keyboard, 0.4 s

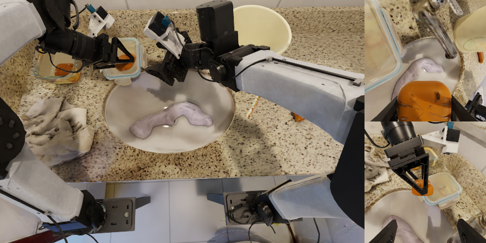R -62 389 325, -84 43 32, 31 -9 95, 79. L -163 437 352, 63 74 23, 77 -59 -23, 65. Camera 564, 2 94 35, 100 -2 0

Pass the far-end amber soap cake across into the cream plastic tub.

L> d9 r1 s4 e1 l1 x13
